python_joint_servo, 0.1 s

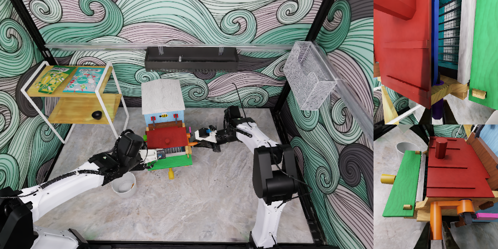R joints 9 113 83 -44 -62 -89, 383 -98 165, 2 89 -45, 94 13 30, 13. L joints -35 81 54 -18 -17 58, 343 116 164, 72 -15 -68, -70 -11 -71, 13. Camera -124 -68 885, 65 1 -76, 1 -100 0
right.servo_j([0.152, 1.965, 1.453, -0.760, -1.075, -1.559])
right.gripper.move(0.013)
left.servo_j([-0.608, 1.419, 0.935, -0.320, -0.296, 1.018])
left.gripper.move(0.013)

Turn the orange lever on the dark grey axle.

right.servo_j([0.156, 1.964, 1.444, -0.737, -1.070, -1.556])
right.gripper.move(0.000)
left.servo_j([-0.608, 1.419, 0.935, -0.321, -0.296, 1.018])
left.gripper.move(0.026)
